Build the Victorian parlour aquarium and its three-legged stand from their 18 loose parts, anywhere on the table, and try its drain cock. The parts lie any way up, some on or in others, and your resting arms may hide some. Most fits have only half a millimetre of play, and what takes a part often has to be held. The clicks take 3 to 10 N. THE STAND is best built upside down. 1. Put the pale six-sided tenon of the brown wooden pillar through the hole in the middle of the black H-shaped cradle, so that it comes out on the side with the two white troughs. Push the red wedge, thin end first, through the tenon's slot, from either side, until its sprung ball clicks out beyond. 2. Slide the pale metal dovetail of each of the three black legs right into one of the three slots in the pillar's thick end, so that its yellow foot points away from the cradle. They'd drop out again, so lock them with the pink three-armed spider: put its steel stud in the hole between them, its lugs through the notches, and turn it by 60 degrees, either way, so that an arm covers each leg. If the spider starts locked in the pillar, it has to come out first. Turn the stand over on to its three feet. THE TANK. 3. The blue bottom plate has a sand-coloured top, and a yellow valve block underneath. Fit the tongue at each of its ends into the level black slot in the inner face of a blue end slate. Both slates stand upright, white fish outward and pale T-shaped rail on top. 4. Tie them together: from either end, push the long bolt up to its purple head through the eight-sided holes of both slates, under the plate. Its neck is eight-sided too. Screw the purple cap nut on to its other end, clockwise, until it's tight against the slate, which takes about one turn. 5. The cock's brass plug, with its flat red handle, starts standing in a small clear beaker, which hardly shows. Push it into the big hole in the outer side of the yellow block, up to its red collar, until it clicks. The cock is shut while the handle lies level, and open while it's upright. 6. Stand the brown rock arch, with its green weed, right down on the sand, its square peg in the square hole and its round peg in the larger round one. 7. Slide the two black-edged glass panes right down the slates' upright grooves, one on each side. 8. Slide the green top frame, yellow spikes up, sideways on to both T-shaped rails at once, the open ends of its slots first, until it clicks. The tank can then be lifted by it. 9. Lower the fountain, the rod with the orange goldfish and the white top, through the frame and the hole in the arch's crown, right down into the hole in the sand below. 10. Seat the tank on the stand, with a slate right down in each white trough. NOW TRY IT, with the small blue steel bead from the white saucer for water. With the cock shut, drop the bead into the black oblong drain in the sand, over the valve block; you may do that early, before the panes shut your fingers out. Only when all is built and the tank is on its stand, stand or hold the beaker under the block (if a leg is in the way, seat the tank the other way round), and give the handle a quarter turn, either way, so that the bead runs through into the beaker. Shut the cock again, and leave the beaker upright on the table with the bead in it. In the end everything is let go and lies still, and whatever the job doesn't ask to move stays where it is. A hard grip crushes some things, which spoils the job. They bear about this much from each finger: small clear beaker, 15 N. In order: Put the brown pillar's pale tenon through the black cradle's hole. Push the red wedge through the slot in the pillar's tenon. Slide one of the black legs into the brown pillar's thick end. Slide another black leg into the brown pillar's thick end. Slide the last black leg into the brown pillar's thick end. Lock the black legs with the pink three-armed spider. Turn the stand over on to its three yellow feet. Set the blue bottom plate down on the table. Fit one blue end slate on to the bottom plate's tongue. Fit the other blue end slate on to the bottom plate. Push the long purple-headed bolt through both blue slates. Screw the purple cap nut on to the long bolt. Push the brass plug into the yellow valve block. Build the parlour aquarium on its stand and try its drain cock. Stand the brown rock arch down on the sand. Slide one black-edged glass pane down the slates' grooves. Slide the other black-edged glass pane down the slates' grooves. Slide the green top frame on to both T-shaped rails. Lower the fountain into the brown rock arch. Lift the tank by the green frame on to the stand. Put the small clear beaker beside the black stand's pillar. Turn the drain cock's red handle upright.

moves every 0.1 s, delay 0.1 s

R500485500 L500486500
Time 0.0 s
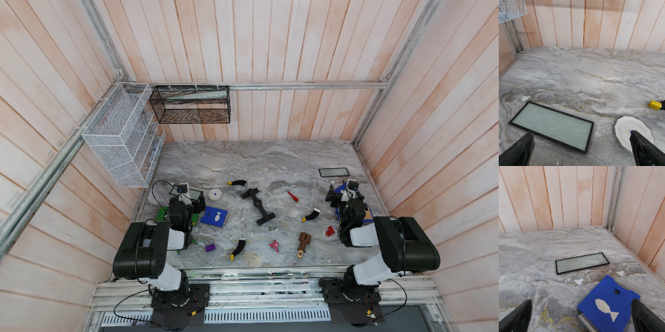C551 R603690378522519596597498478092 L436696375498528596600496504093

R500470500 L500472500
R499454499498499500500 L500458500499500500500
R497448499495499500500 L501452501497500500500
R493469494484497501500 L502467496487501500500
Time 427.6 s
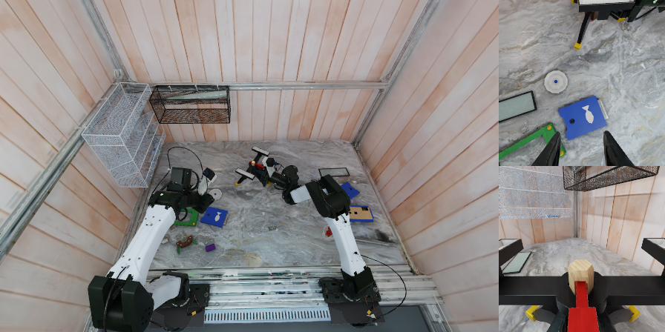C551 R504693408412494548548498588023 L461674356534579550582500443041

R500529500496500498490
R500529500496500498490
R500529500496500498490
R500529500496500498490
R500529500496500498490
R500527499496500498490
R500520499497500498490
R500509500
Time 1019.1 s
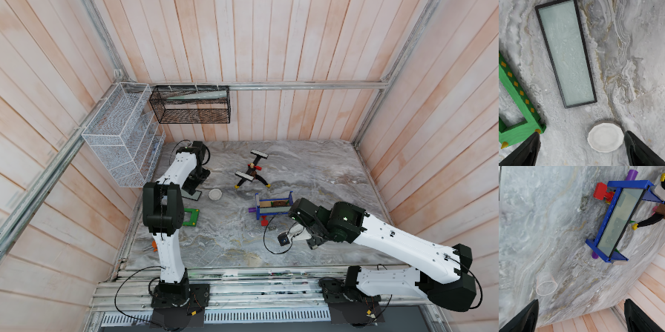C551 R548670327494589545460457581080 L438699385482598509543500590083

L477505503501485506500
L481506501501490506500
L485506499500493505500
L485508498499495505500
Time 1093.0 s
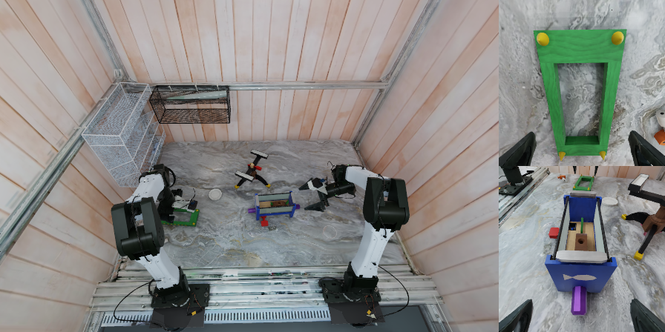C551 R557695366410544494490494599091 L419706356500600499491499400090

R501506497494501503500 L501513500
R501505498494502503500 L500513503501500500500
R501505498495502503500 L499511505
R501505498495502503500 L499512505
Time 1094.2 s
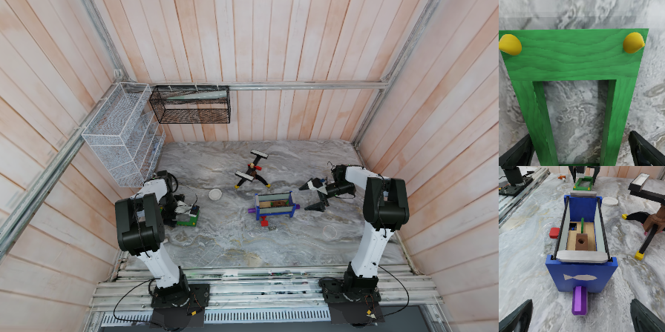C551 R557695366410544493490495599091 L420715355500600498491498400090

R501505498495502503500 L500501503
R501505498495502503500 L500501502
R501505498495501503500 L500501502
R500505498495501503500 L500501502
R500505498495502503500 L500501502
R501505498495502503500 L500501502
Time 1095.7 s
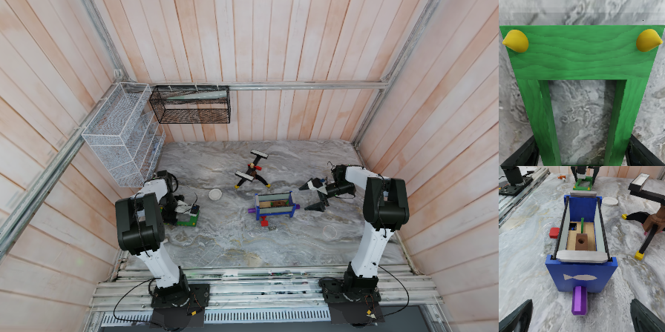C551 R557695366410544493490495599091 L419715356500600499492499400078

R501505497494502503500 L500500499500500500488
R501505498495502503500 L500500499500500500488
R501505497495501503500
R501505497495501503500
R500505497495501503500
R501505498494502503500
R501505498494502503500
R500505497494502503500
R500505497495502503500
R501505498495502503500
R501505497495501503500
R501505497495501503500
R501505497495502503500
R501505498494502503500
R501505498494502503500
R501505497495502503500 L502490499
R501505497495501503500 L503479499
R501505497495501503500 L517477497500498500490
R501505497495502503500 L530475496501495500490
R501505498494502503500 L540478498502494500490
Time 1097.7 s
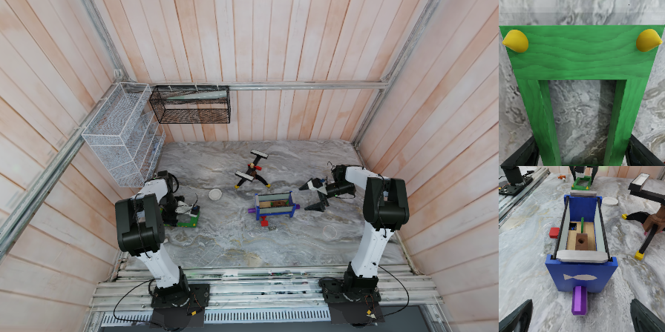C551 R557695366410544493490495599091 L423713355500600498493498400078

R501505498494502503500 L544485496502492500490
R501505497495502503500 L530491495500492500490
R501505498495502503500 L530493495500491500490
R501505498495502503500 L532492497501490500490
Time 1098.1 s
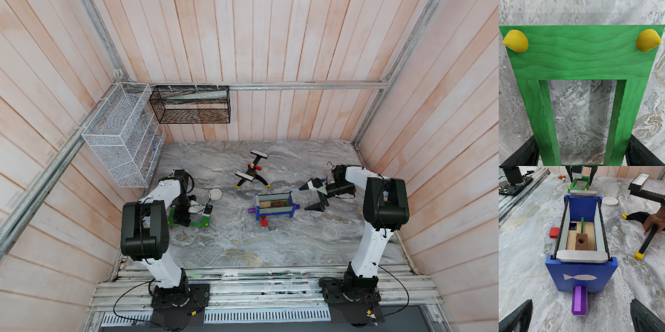C551 R557695366410544493490495599091 L436711353500600497496497400078

R501505497495502503500 L527491498502491500490
R501505497495501503500 L528491499502492499490
R500505497495501503500 L524492500503492499490
R500505497494502503500 L523493499502492499490
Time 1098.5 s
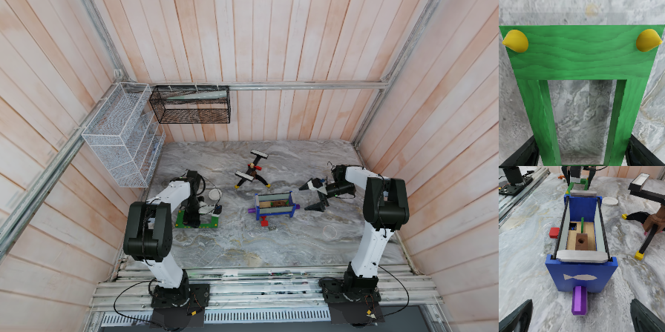C551 R557695366410544493490495599091 L445712351500600496503496400078

R501505498494502503500 L521493500503494499490
R501505498495502503500 L514496504503495499490
R501505498495501503500 L508500505503496499490
R500505498495501503500 L505501507504497499490
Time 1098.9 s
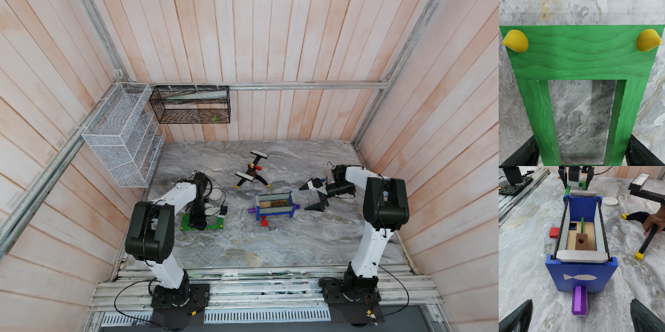C551 R557695366410544493490495599091 L449712349499600496506496400078

R500505498495502503500 L505503507504499499490
R501505498494502503500 L505501507503500499490
R501505497495502503500 L504502508503500499490
R501505497495501503500 L504503508503500499490
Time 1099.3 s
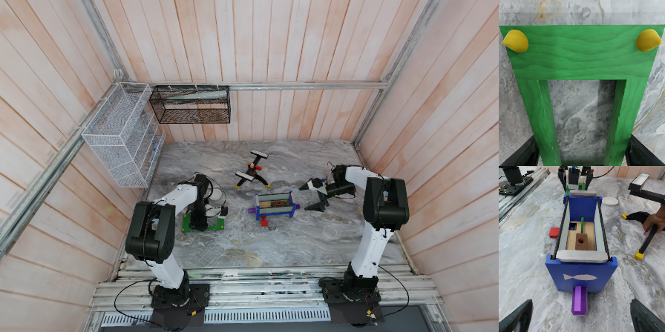C551 R557695366410544493490495599091 L450714349500600496508496400078

R501505497495501503500 L503505507
R501505498495502503500 L503503507
R500505497494502503500 L503501507
R500505497494502503500 L503501506
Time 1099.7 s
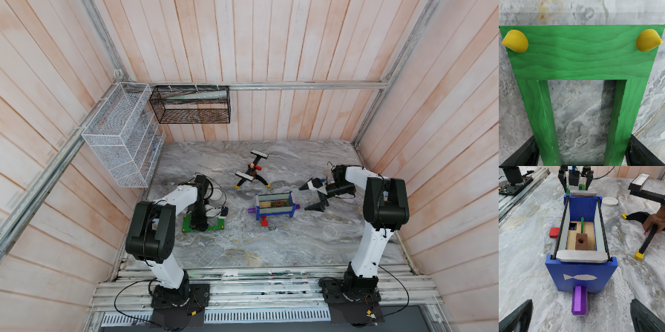C551 R557695366410544493490495599091 L450715349500600497508497400078

R501505497495501503500 L503501506
R501505497495501503500 L503501506
R501505497495502503500 L503501506
R501505497494502503500 L503501506
R500505497494502503500 L503501506
R500505497495501503500 L503501506
R501505497495501503500 L502501505
R501505497495502503500 L502501504
R501505497494502503500 L501501504
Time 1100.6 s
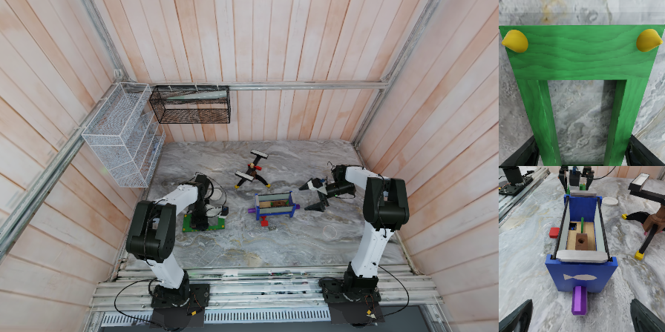C551 R557695366410544493490495599091 L450715350500600498508498400078

R501505497494502503500 L501501504
R500505497495501503500 L501501504
R500505497495501503500 L501501504
R501505498495502503500 L501501504
R501505498494502503500 L501501503
R501505497494502503500 L501501503
R501505497495501503500 L501501503
R501505497495501503500 L501501503
R501505497494502503500 L501501503
R500505497494502503500 L501501503
R500505497494502503500 L501501503
R501505497495502503500 L501501503
R501505497495501503500 L501501503
R500505497495501503500 L501501503
R501505497494502503500 L501501503
R501505497494502503500 L501501503
R501505497494502503500 L501501503
R501505497495501503500 L501501503
R501505497495501503500 L501501503
R500505497495502503500 L501501503501500499514
R501504498494502503500 L501501503
R501505497494502503500 L501500503501500499496
R500505497495501503500 L500498500500500500488
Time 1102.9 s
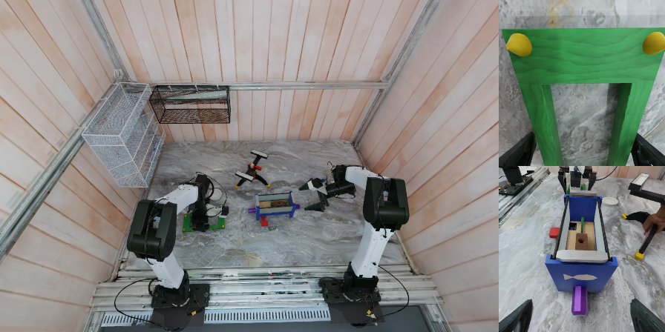C551 R557695366410544494490495599091 L451716351500600499508499400084

R500504497495501503500 L500498497499500500494
R501504497494502503500 L499497496
R501504498494502503500 L499497495
R501504497494502503500 L499497495
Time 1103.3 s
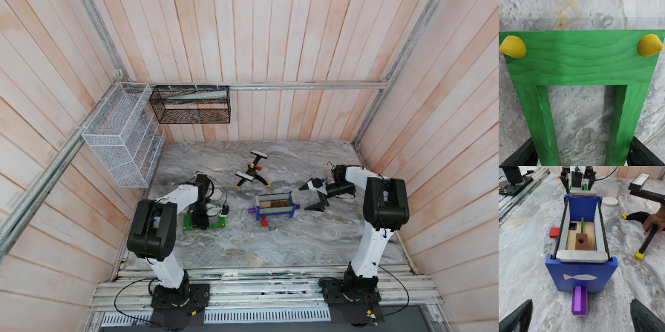C551 R557695366410544494490495599091 L451716352500600500508500400078

R500505497494501503500 L499497495498500500513
R500505497494501503500 L499497495498500500513
R501504497495502503500 L499497496498500500508
R501504498494502503500 L499497496
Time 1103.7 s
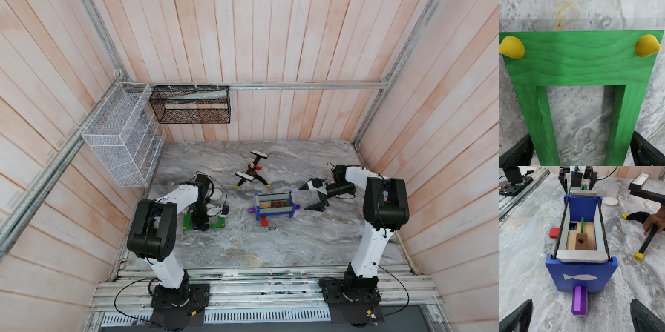C551 R557695366410544493490495599091 L451716352501600499508499400091

R501505498495502503500 L499497496
R501505498495501503500 L499497496
R500505497495501503500 L500496496499500493500
R501505498495502503500 L500495496500500486500
R501504498494502503500 L503494495501501478500
R501505498494502503500 L504493494502502474500
R501505498495501503500 L505493494502502472500
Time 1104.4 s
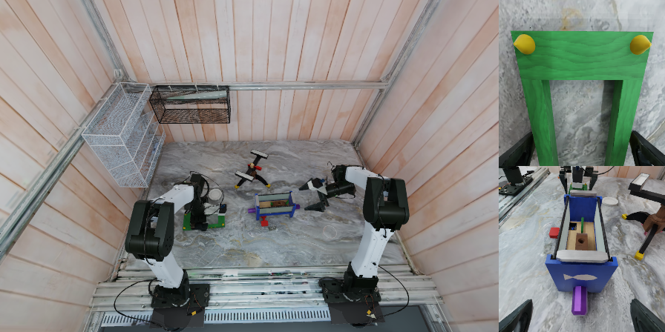C551 R557695366410544493490495599091 L451716352514599500510498401091

R500505498495501503500 L505492494502503472500
R500505498495502503500 L506493493503503472500
R501504498494502503500 L509493494503504471500
R501505498495501503500 L511493493503504470500
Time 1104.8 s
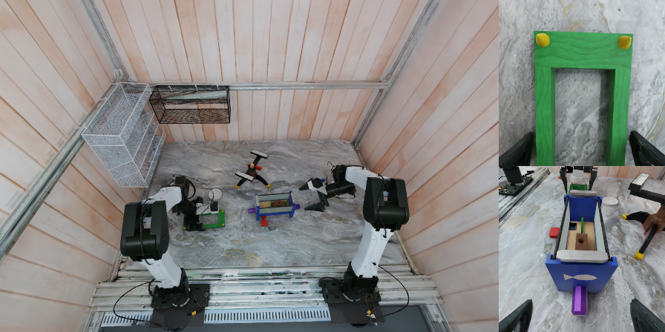C551 R557695366410544494490495599091 L450715351541591502511497401091

R500505497495501503500 L512493494503504469500
R501504497495501503500 L511493493503503477500
R501504497494502503500 L510493493502503485500
R500505497494502503500 L508493492500503492500
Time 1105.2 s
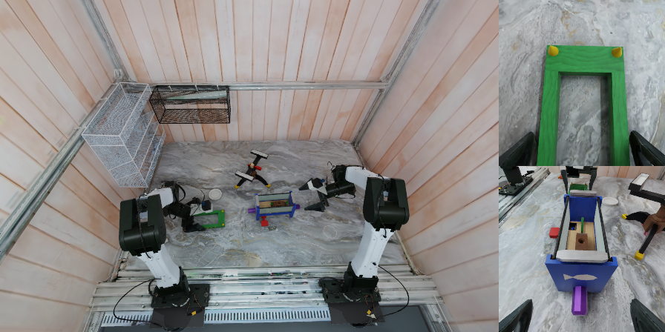C551 R557695366410544493490495599091 L451715352560580505510499401091

R501505498494502503500 L506493493500502495500
R501504498495501503500 L505494493499501495500
R501505498495501503500 L505493493499501496500
R500504498495502503500 L504493493499501496500
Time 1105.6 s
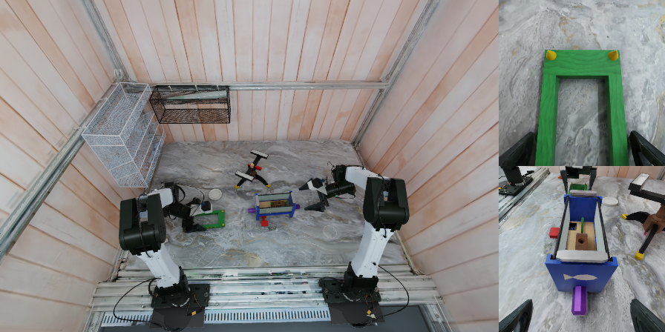C551 R557695366410544493490495599091 L451715352561579505509499400091

R501505498494502503500 L504494493499501496500
R501505498494502503500 L504494493499500496500
R501504498495501503500 L504494493499500496500
R501505498495501503500 L504494493499500496500
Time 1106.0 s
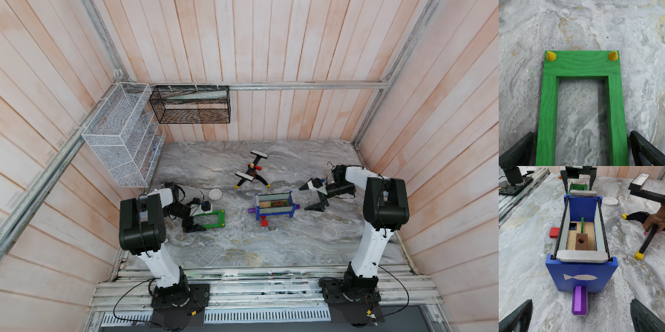C551 R557695366410544493490495599091 L451715352562578505509499400091

R501505498495502503500 L504494493499500496500
R501504498495502503500 L504494493499501497500
R501505498495502503500 L504494493499501497500
R501505498495501503500 L504494494499501497500
R501505498495501503500 L503494495
R501505498495502503500 L503494495
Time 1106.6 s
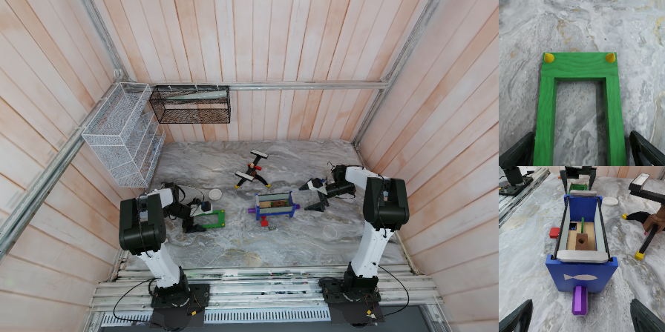C551 R557695366410544493490495599091 L452715351562578505508499400091

R501505498494502503500 L503494495
R501505498494502503500 L503495495
R501505498495502503500 L503495495
R501505498495502503500 L502495495
R501505498495502503500 L502495495
R501505498495502503500 L502495495
R501505498495501503500 L503495495
R500505498495501503500 L503495495
R499504497495501502500 L503495496
R499501497497501502500 L502495496
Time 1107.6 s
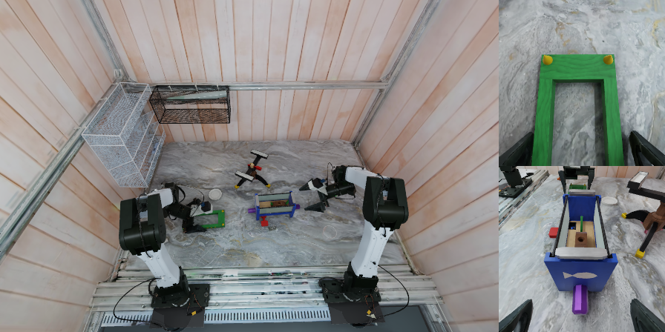C551 R558696366410542493491497600091 L452715351563577504508499400091

R499500497497500502500 L502496497
R499501497497500502500 L501496497
R499500498 L501496497
L501496497
L502496497
L502496497
L502496497
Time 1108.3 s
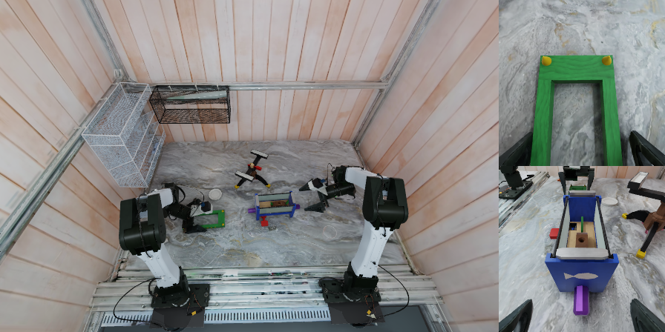C551 R557696366409541493492498600091 L452715351564577504508498400091

L501496498
L501496498
L501496498
L501496498
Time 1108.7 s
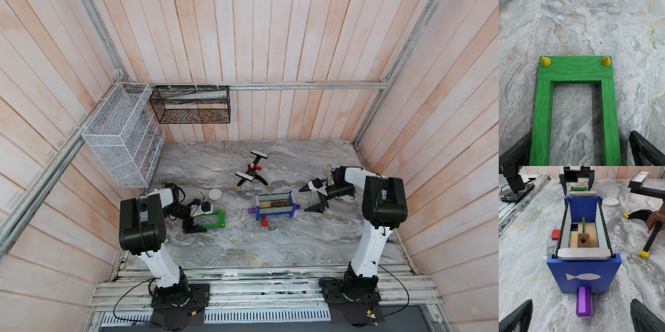C551 R557696365409540492492500600091 L452715350564577503508498400091

L501496498
L501496499
L501497499
L500497499
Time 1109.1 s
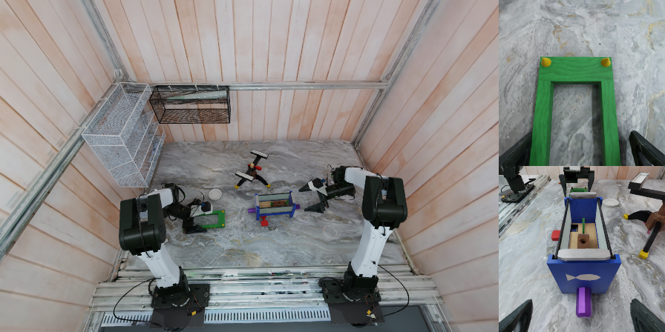C551 R557696365409540492491500600091 L453714350564577503508498400091

L500498500
L500498500
L500498500
L500498500
L500498500
L500498500
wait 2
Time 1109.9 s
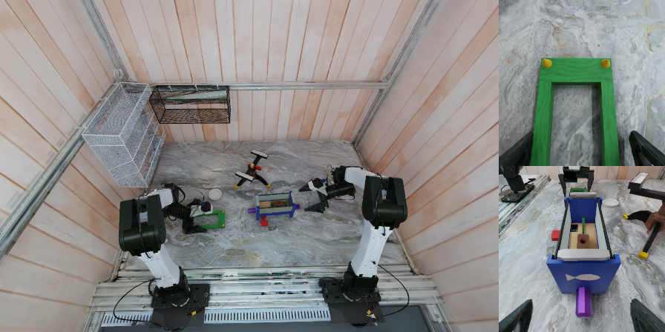C551 R557696365409540492491500600091 L453714350564577503508498400091

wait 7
L499502503501500501500
L498503505502499502500
L497504506503499502500
L497503506
L498502505
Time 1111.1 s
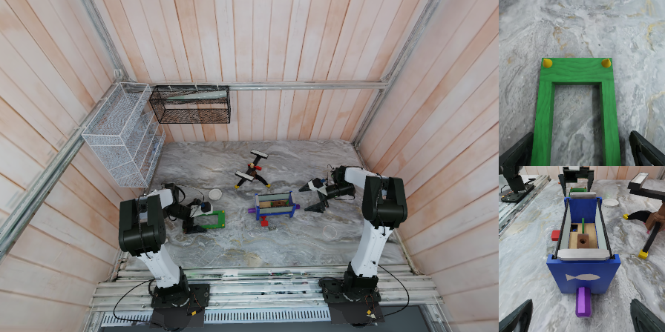C551 R557696365409540492491500600091 L453714350564577504508499400091

L498502505
L498502504
L498502503
L498502503
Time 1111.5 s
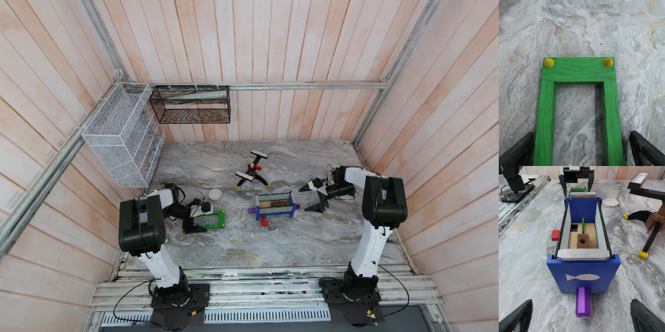C551 R557696365409540492491500600091 L453714351564577505508500400091

L498501503
L498501503
L498501503
L498501503
L498501503
L498502503
L498502503
L498501502
L499501502
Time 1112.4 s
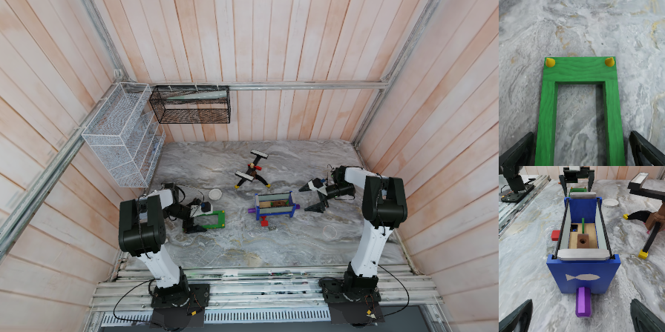C551 R557696365409540492491500600091 L453714351564577506508501400091

L498501502
L498501502
L498501502
L498501502
L498501502
L499501501
L498501501
L499501501
hold
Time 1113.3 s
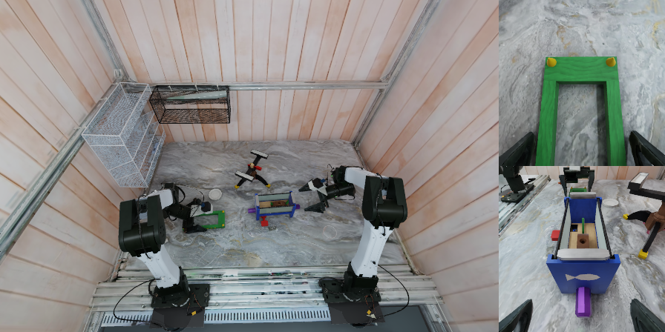C551 R557696365409540492491500600091 L452714351563577506509501400091

L499501501
L499501501
L499501501
hold
L498501500
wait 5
L500500500500501500473
